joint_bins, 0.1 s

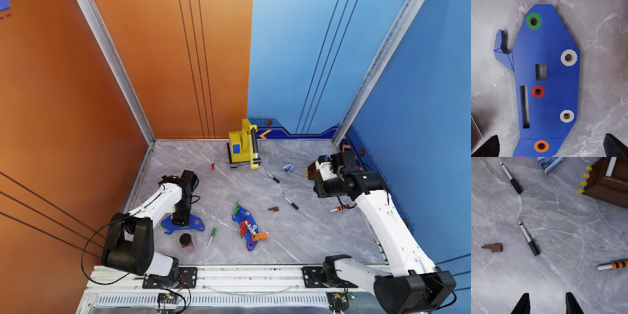R joints 6 67 70 -65 -1 -2, 267 -274 219, 47 6 -88, 14 -99 0, 30. L joints -13 84 54 -61 -9 -106, 226 284 67, 1 17 -98, 100 6 2, 88. Camera -128 55 874, 65 0 -76, 0 -100 0

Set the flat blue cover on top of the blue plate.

128 128 128 128 128 128 82 128 128 129 128 128 128 232
